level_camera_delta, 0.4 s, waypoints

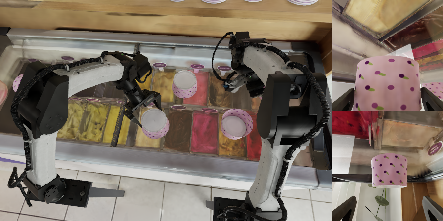R 328 635 386, 67 74 4, -5 -1 100, 94. L -98 674 276, 37 82 -43, 73 3 69, 94. Camera 730, -5 91 41, 100 5 0

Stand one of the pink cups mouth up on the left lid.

R500500500500500500500 L502492502502500498500
